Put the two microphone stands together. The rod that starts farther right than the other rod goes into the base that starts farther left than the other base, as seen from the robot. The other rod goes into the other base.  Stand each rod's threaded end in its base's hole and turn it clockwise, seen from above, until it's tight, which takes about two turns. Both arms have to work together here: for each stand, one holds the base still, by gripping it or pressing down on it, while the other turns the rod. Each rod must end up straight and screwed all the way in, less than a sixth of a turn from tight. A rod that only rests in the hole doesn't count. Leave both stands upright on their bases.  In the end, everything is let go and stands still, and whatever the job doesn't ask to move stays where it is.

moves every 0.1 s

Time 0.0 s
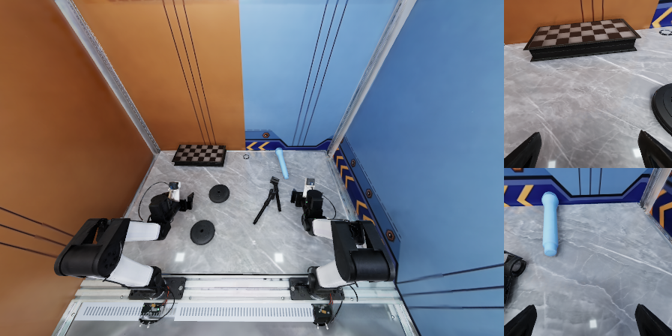C550 R564680367511544589599498489093 L412681365509539592599506488093

R494501499497502502460 L503497498497499497492
R487502497493503504460 L506495497493497495492
R479501494488506507467 L510489495489495491500
R472494494486509509487 L513482495486494488500
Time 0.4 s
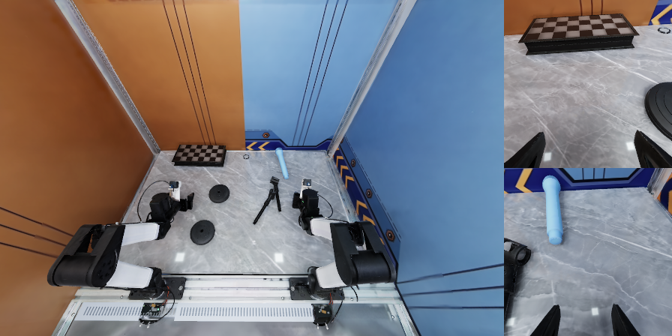C550 R559683365510552585599500489045 L415680364510545589599500489086

R471491491484512510493 L513484491482492485500
R472496484480514509500 L512491486477491484500
R474502477476515509500 L512498482474491484500
R475504474474515508500 L512500480473492484500
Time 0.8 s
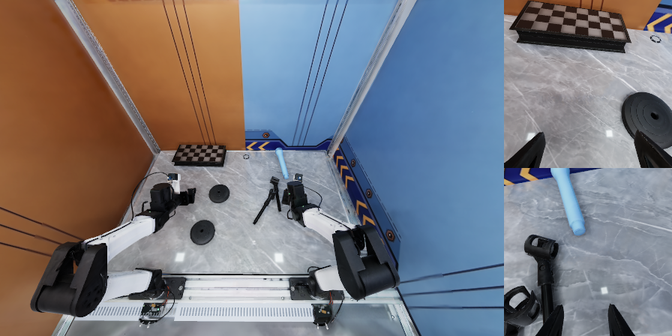C550 R547680364509567574598507481041 L419673363512557581599484497086

R477505474474515508500 L511499480473491483500
R478508475474515508500 L513496480474492483500
R478513475472514507500 L515493481475492482500
R477514475472513507500 L517493481475493482500
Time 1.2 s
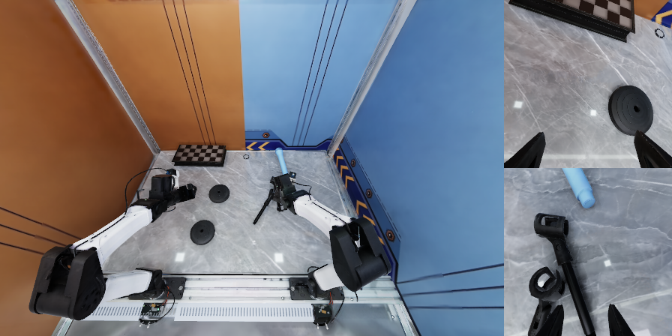C550 R537680360509583556595510469041 L422669361515571569595470510086

R473511476473512507500 L518494481475493482500
R471508476473512507500 L518496480473493482500
R469506476473511507500 L519496478473493482500
R468505475472511507500 L519494478473493483500
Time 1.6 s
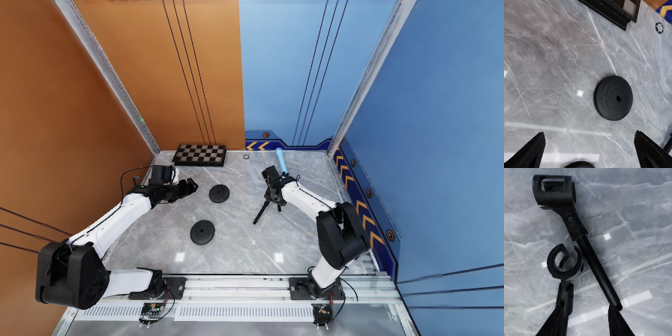C550 R527682357506594534591509459041 L426665359523581554588459525086

R469504474472510506500 L520492477473493483500
R469503473472509506500 L520491476474493483500
R480502476478507503500 L516494478479495487500
R485501477481506502500 L516493478479496487500
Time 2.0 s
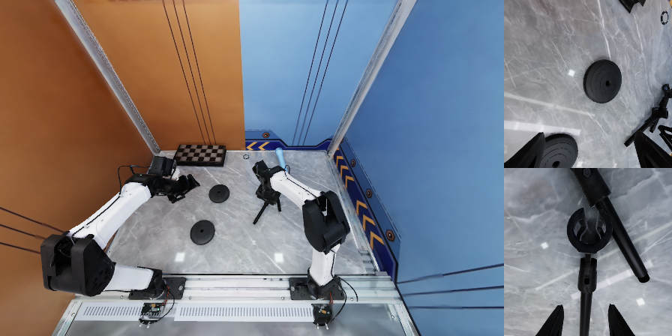C550 R517683354501599514587506451041 L430662355531586540580454539086

R488501479483505502500 L517491479479496487500
R490500484487504501500 L515491483482496489500
R493500487490502500500 L514491483483496489500
R498499488493502499500 L513492483484497490500
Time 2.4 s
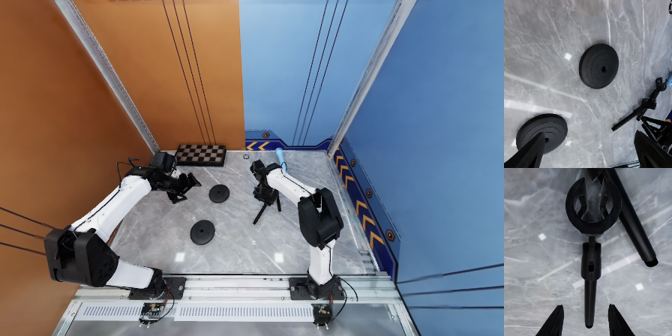C550 R514683351499600505585504448041 L433659353538588529573453549086

R500498491495501499500 L513492485485497490500
R500499493496501499500 L511492487486497491500
R500499494497501499500 L509494488489498493500
R500499496 L509494489490498494500
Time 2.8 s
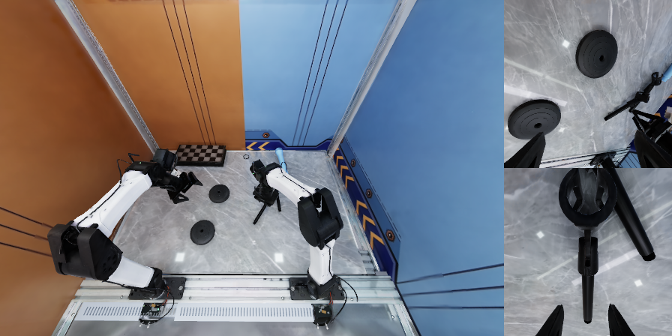C550 R514683350499600502585502447041 L436657351543588522569453555086

R500500497 L509493489490498493500
L509492491489498493500
L508493492490499494500
L507496492492499495500
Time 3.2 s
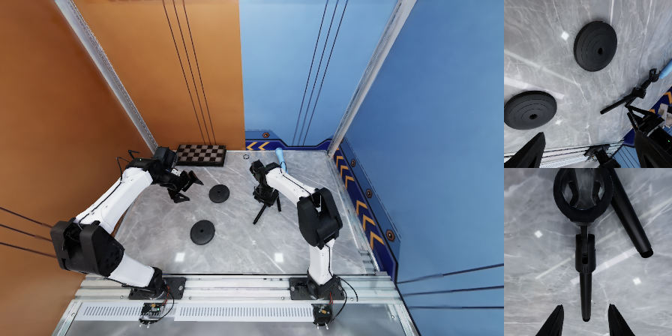C550 R514683349500600501585501447041 L437655350546587518566453558086

L505498491494500496500
L504498492495500497500
L503498493496500497500
L503498494496500498500
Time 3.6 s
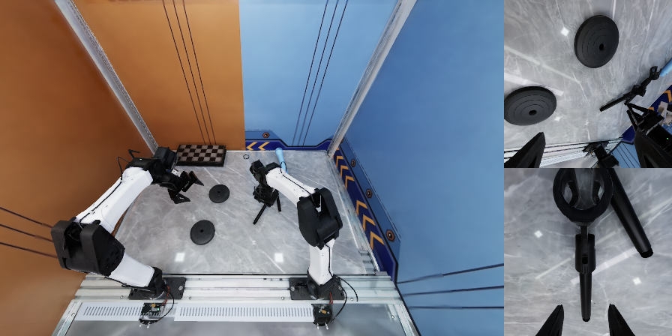C550 R514683349500600501585501447041 L438655349547587515566454560086

L503498495497500498500
L502498498
hold
hold
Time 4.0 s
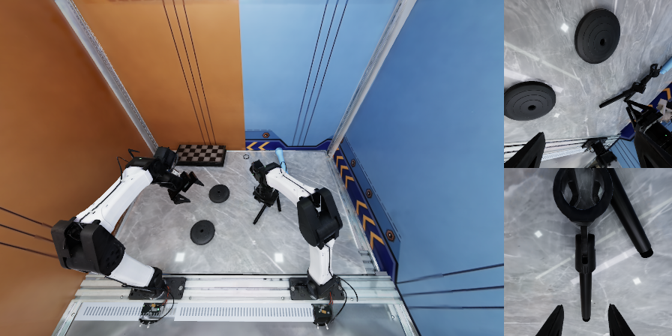C550 R514683349500600501585501447041 L439655348549586513565454561086

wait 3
R498508499
R497515498
R497523497
R499528495
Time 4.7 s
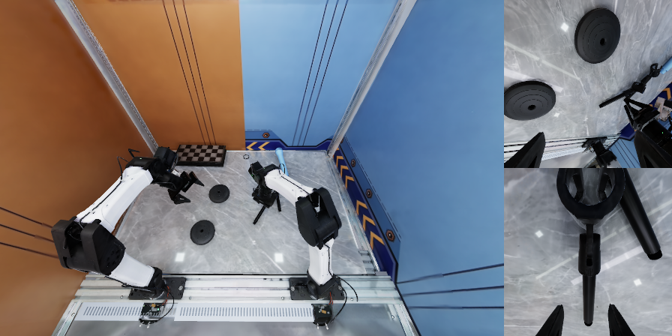C550 R513686349499600501585501447041 L439655348549586513565454561086

R501527496
R501518497
R501515498
R501513498
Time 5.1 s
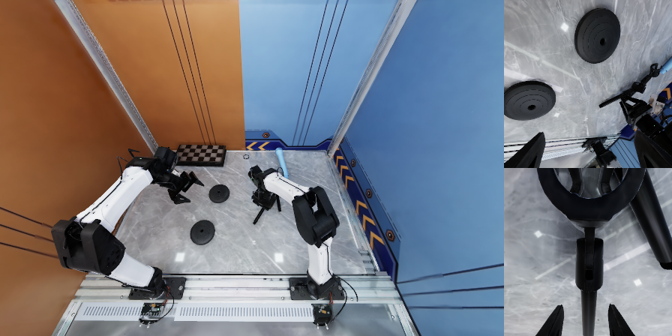C550 R512691349499600502585501447041 L439655348549586513565454561086

R502515497
R502516496
R503514496
R503514496
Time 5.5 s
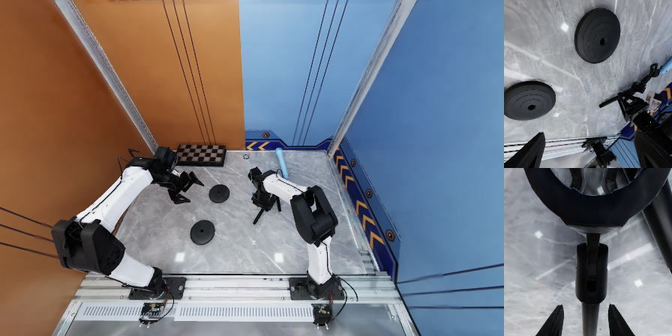C550 R512694349499600502585502447041 L439655348549586513565454561086

R503513496
R503512496
R503509495
R503507495
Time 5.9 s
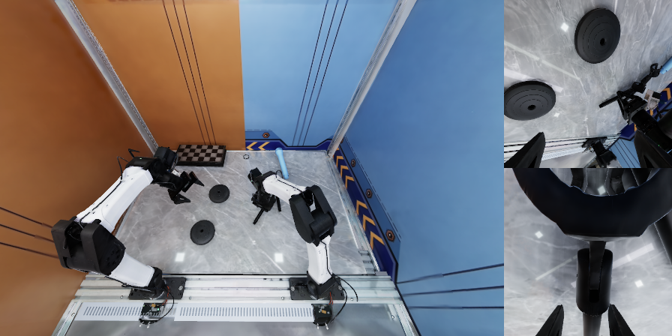C550 R512695349499600502585502447041 L439655348549586513565454561086

R504506495
R504506494
R504506494
R504505495
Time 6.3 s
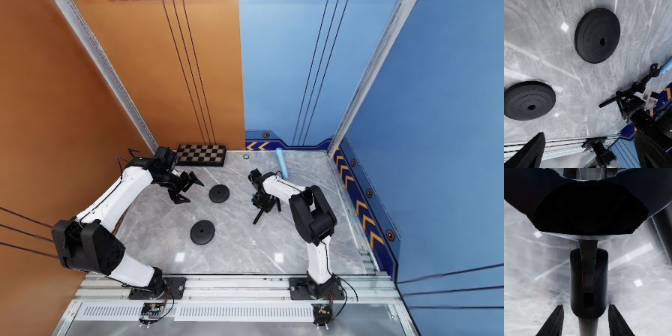C550 R512696348500600501585501447041 L439655348549586513565454561086

R502502498
hold
hold
hold
R501500500500501500460
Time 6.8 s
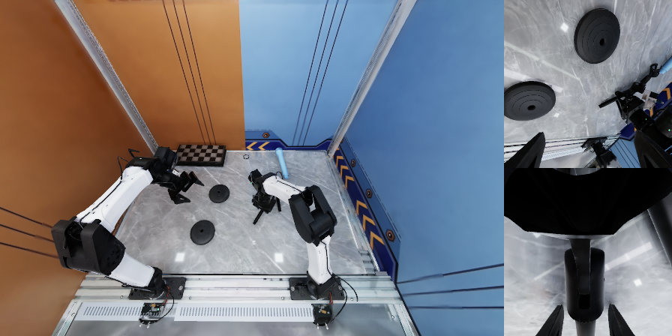C550 R513697348500600501585501447030 L439655348549586513565454561086

R501500500500501499460
R501500500500501499482
R501500500500500499485
R500500500500500500485
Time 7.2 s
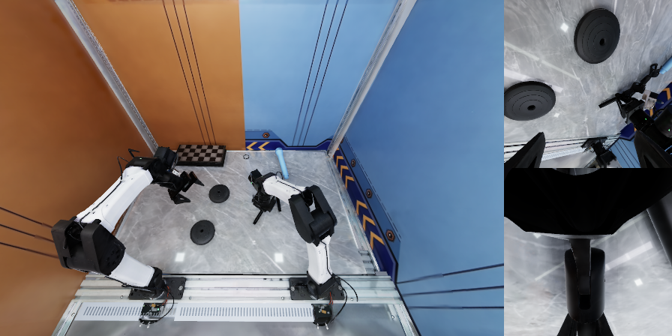C550 R513697348500600501584501446016 L439655348549586513565454561086

R500500500500500500485
R498490501502499500490
R496480503503497501490
R489471506508493503490
R483461511514489505490
R477456515519485507490
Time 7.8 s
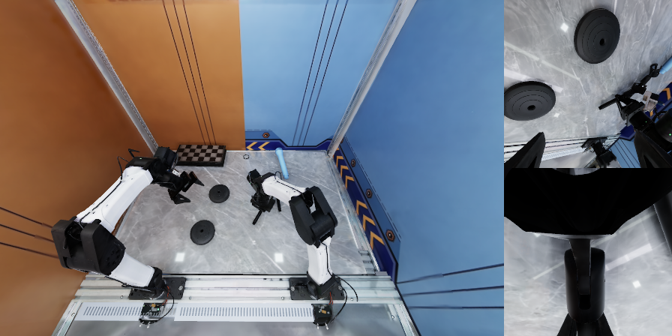C550 R511695347500600502586501449016 L439655348549586513565454561086

R474454518523482508490
R473459519524482508490
R474465517524482508490
R473467517525482508490
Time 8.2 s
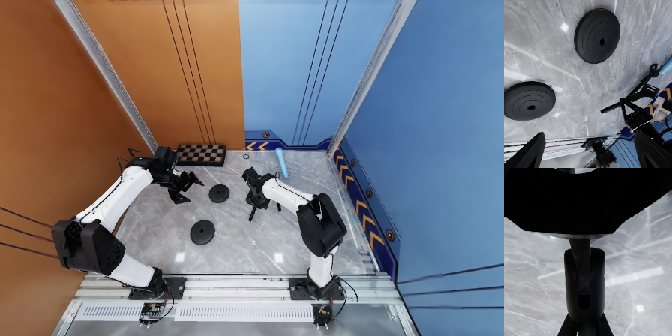C550 R503685350491597520593516467016 L439655348549586513565454561086

R472465518526482508490
R469462520527482509490
R467460522528481510490
R467460522528481510490
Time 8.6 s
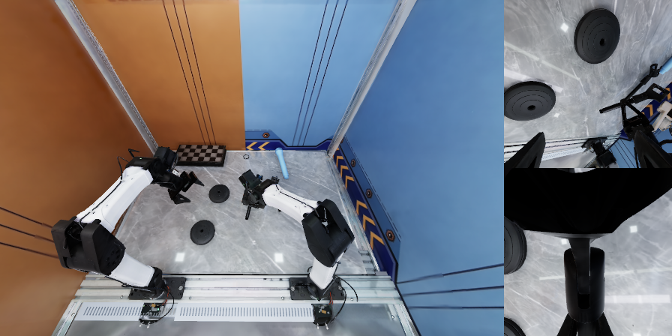C550 R496681352480592535596525487016 L439655348549586513565454561086

R468460521529481511490
R467459521529481511490
R467458521530481511490
R465456523530481512490
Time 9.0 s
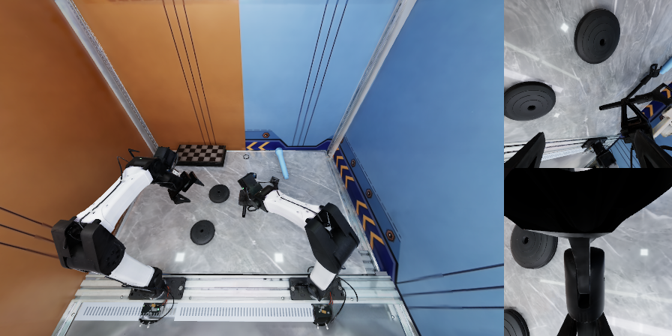C550 R489678354469583547595531508016 L439655348549586513565454561086

R465456522530480512490
R465455521531480513490
R464454520531479513490
R462452520531479513490
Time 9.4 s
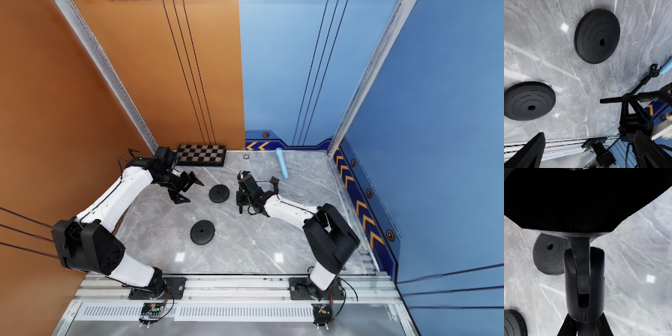C550 R483676358457571555590532529016 L439655348549586513565454561086

R460449520532478514490
R459451521531478514490
R460457519530478513490
R460461520529478512490
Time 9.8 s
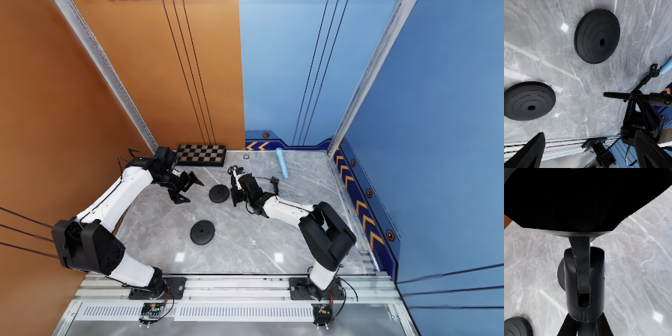C550 R474669362441555559580530551016 L439655348549586513565454561086

R461461519529478512490
R460457520530478513490
R460451524532478514490
R462447526533479515490
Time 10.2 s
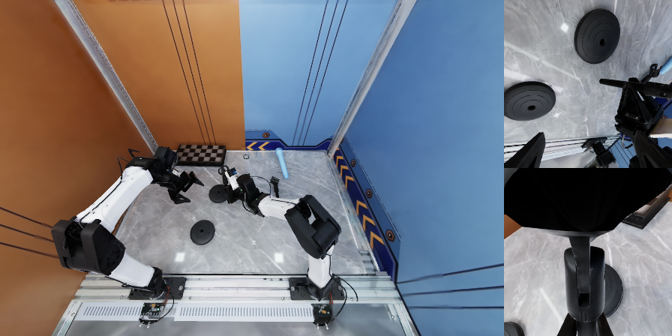C550 R464670366428543554567524570016 L439655348549586513565454561086

R466447524533480515490
R474451517528484513490
R478456514527485512490
R481460512526486511490
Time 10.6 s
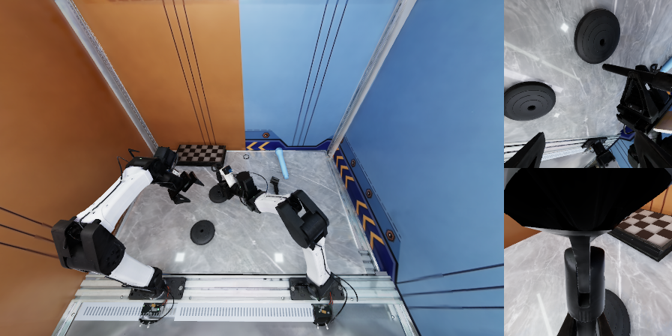C550 R457668370419530550556516582016 L439655348549586513565454561086

R482462512525487511490
R487464510521490510490
R490466507518492509490
R492467507517494509490
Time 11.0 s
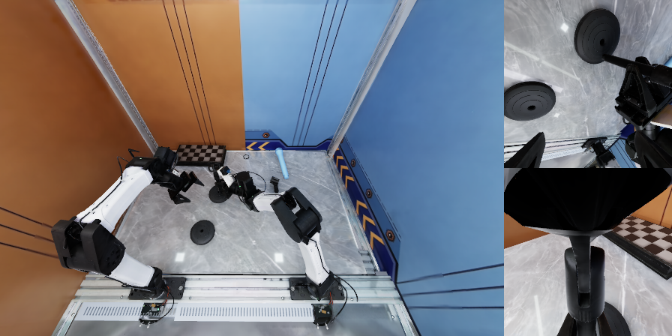C550 R454668371414523546549510587016 L439655348549586513565454561086

R493470507517494509490
R494474508516495508490
R495475507515495508490
R496471507514496508490
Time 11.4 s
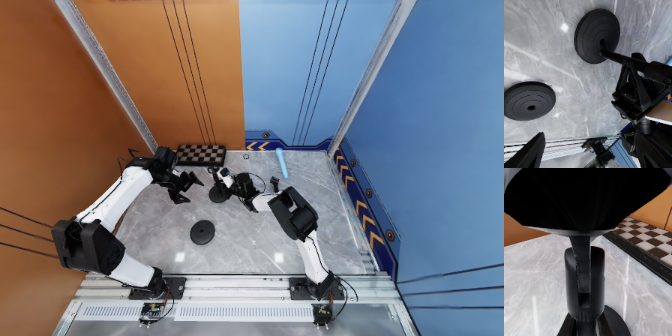C550 R453670372413521544546507588016 L439655348549586513565454561086

R497467507514496508490
R497466507513497507490
R498467507512497507490
R498469507511498507490
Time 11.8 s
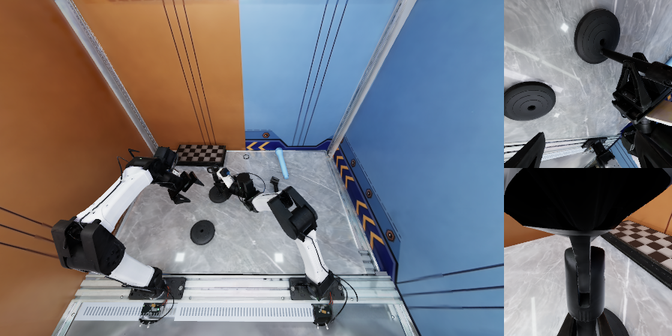C550 R453669372412518543545506589016 L439655348549586513565454561086

R498469507511498507490
R498472506510498506490
R499480503507499504490
R499490500504499502490
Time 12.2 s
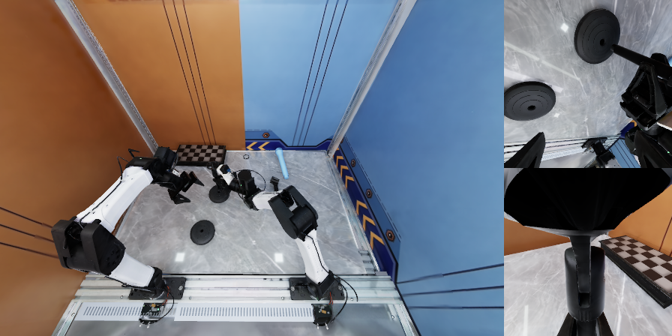C550 R452663374410510543543500590016 L439655348549586513565454561086

R500496499
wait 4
R497504499
R493509498
R492513497
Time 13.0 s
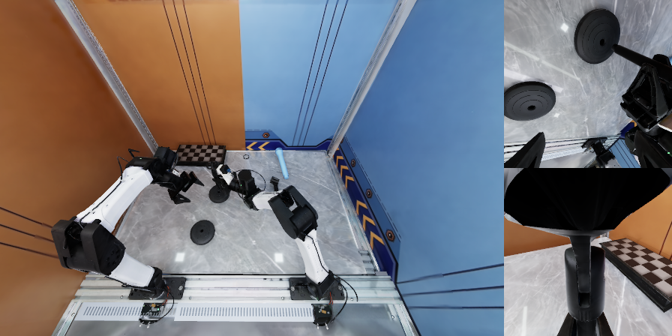C550 R452662373410509543543499590016 L439655348549586513565454561086

R491517497
R495518499
R497516500
R498513500
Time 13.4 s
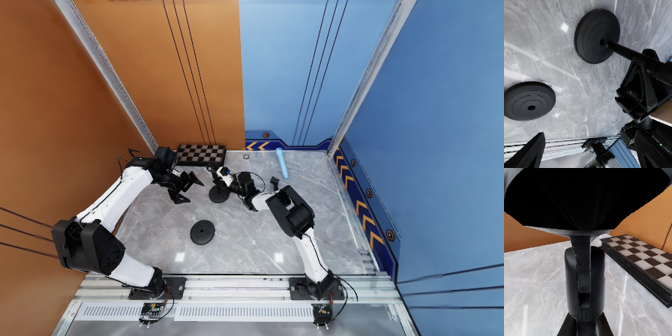C550 R452666374410510543543500590016 L439655348549586513565454561086

R498512500
R498512499
R498513499
R498512499
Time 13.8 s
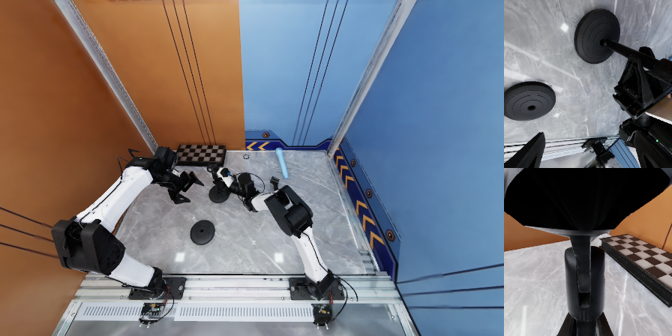C550 R451668374410509543543499590016 L439655348549586513565454561086

R498512499
R499511498
R499511496
R500510495
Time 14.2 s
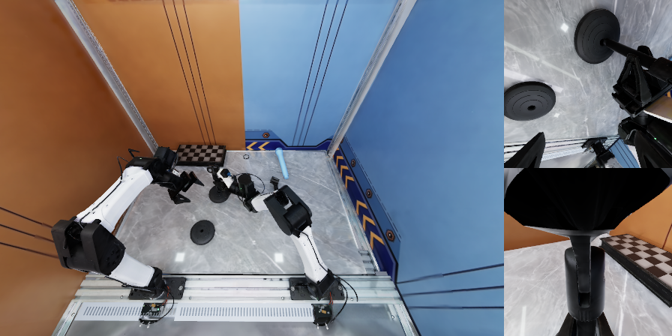C550 R451669374410508543543499590016 L439655348549586513565454561086

R501512495
R502514494
R502515493
R502516492497500499490
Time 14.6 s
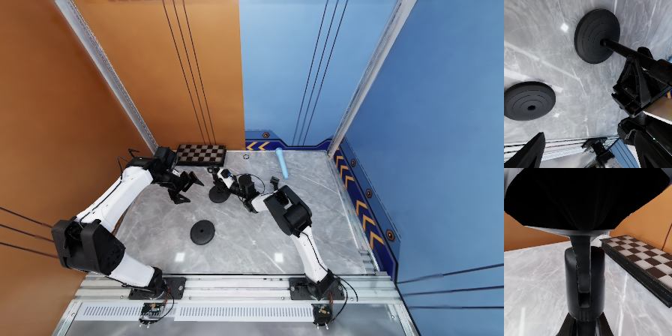C550 R452669373410508543543499590016 L439655348549586513565454561086

R502515492
R501514495
R499513497
R498513498497500498490
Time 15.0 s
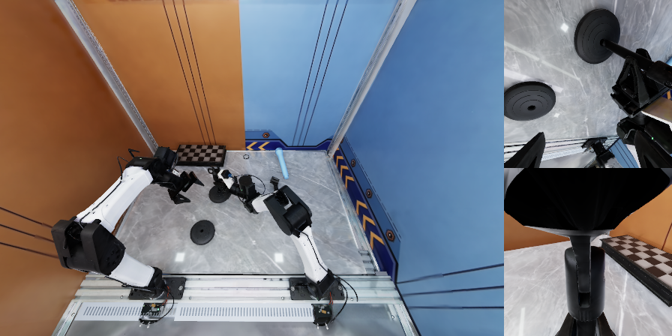C550 R452669373410507543543498590016 L439655348549586513565454561086

R498513497497500498490
R498512497497500498490
R498512498497501498490
R498512498497501498490
R499512498497500498490
R500512499497501499490
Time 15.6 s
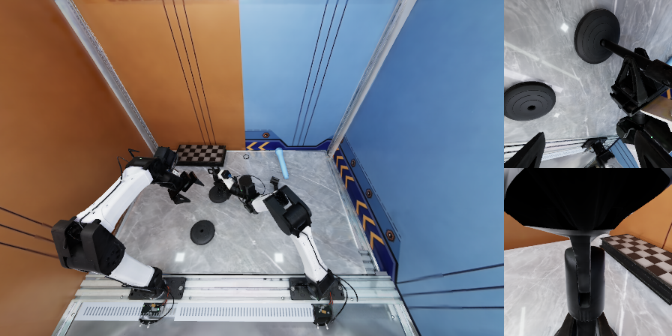C550 R452670373410508543543499590016 L439655348549586513565454561086

R500510499
R500508499
R500508499
R500508499
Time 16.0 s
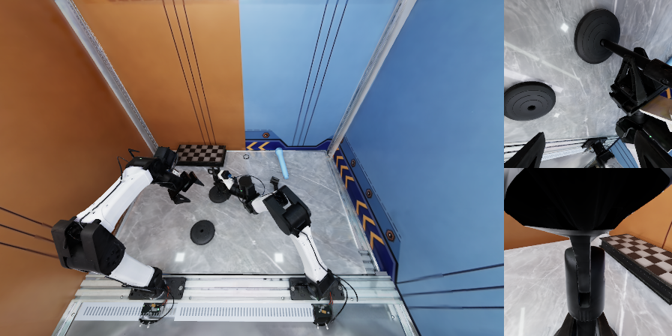C550 R452670373410507543543498590016 L439655348549586513565454561086

R500508499
R501508499
R501507498
R501507499
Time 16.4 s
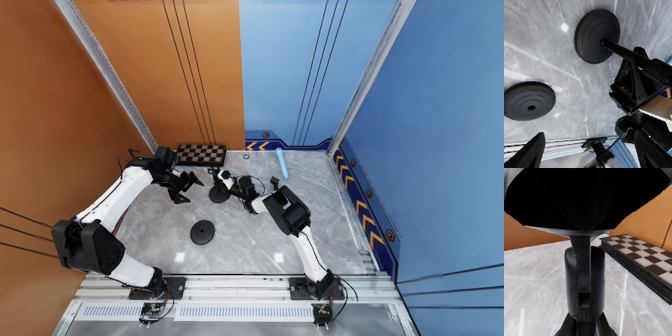C550 R452670373410507544544499590016 L439655348549586513565454561086

R501507498
R501507498
R501507498
R501507499
R501507499
R500507499
R501507499
R498504500
R495500501
R495499500
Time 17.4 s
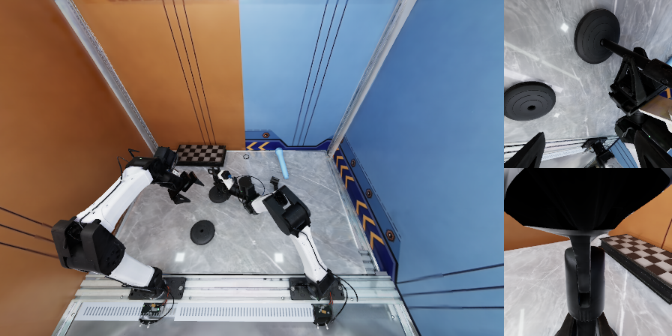C550 R452670373410507544544499590016 L439655348549586513565454561086

R495498501
R496499500
R497499502
R498496501
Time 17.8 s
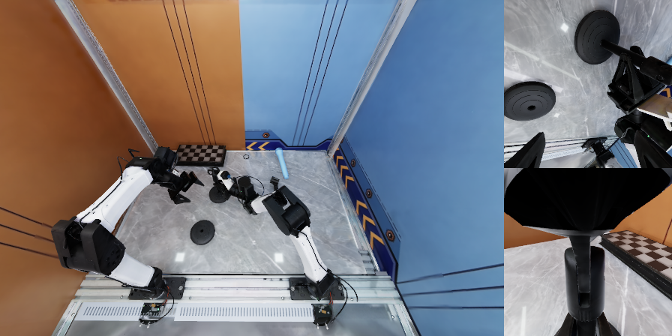C550 R451672373411509544544500590016 L439655348549586513565454561086

R498497500
R499498499
R499498498
R500499497
R501499496
R501500496
R501501495
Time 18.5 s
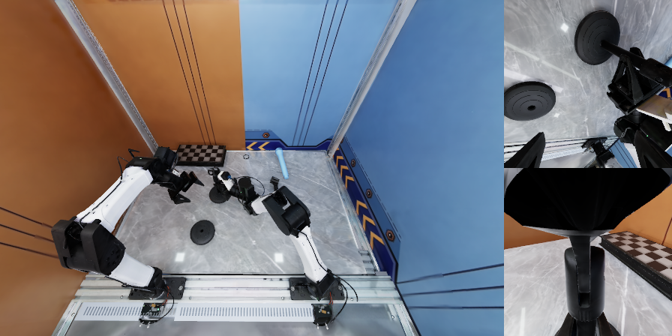C550 R452672372411508544544500590016 L439655348549586513565454561086

R500501498
R498501500
R498501500
R498501500
R498501500
R498501500
R497501500
R498501500
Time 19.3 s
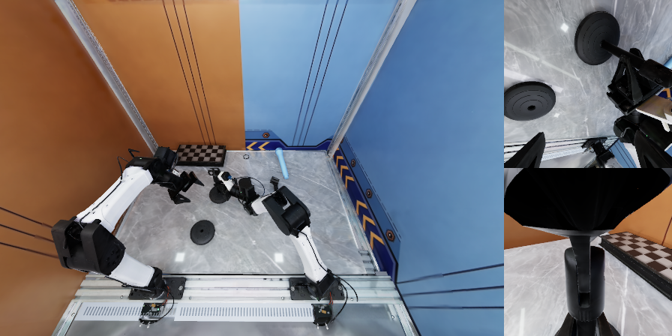C550 R452672372411508544544499590016 L439655348549586513565454561086

R498501500
hold
hold
hold
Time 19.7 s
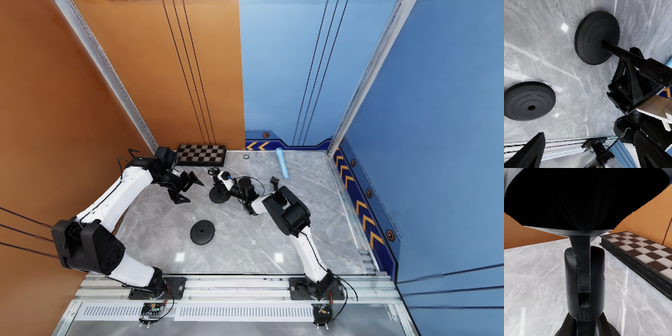C550 R452672372411508544544500590016 L439655348549586513565454561086

hold
R499501500500500499523
R499501500500500499523
R499500500501500500519
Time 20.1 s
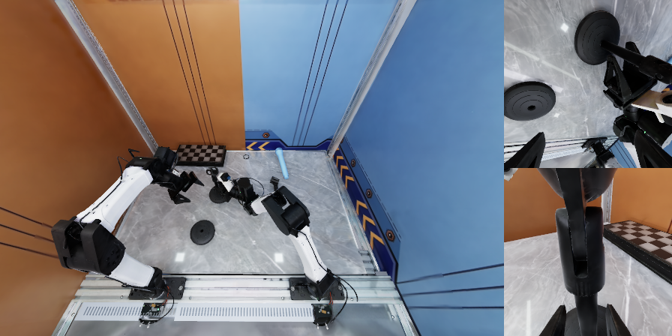C550 R452678372411516543544503590037 L439655348549586513565454561086

R499483502506500504500
R499472503509500506500
R499470503509500507500
R503479503509499506540 L497497506499497502500
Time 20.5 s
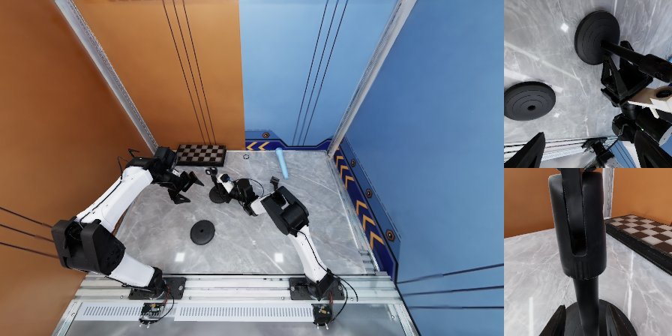C550 R452679372411516543544504590047 L439655348549586513565454561086

R506489501508498504540 L494495512499493504500
R513500500507493499522 L490490521498488508500
R518511499505489494500 L486489525497485510500
R524516502504485491500 L482487528496481512500
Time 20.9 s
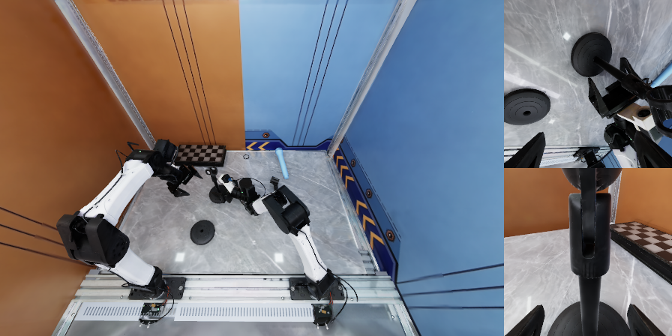C550 R454678371409515538538498592078 L436650357542589519561457567086

R526519502502482489500 L480488527495480513500
R518523501500478489500 L482488528494479514500
R508523501500475491500 L485487529494478514500
R493521497498475492500 L493492528495479515500
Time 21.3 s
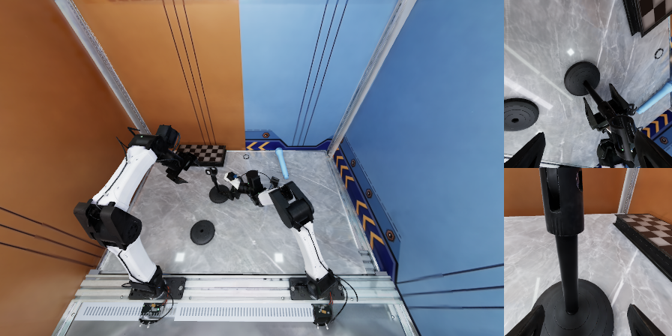C550 R459682375405523523522494597078 L433644369528593526551463578086

R486524490495476492500 L499497526495479516500
R485526486494482493500 L504504520495479517500
R489525487494487495500 L506509516496478518500
R494523488495491496500 L513516504496480517500
